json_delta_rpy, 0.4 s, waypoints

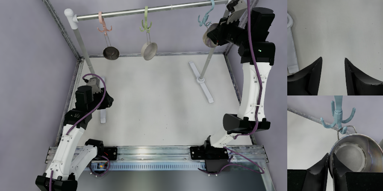R 407 -251 489, 85 46 -25, 46 -89 -8, 7. L 242 232 219, 78 -26 -57, -7 -94 34, 38. Camera -164 15 973, 49 4 -87, 0 -100 -4

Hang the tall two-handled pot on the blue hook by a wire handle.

{"right": {"position": {"x": 4.0, "y": 2.8, "z": 18.0}, "rotation": {"roll": 2.9, "pitch": -6.3, "yaw": 0.3}, "grip": 0.00}, "left": {"rotation": {"roll": 0.0, "pitch": -0.1, "yaw": 0.0}}}
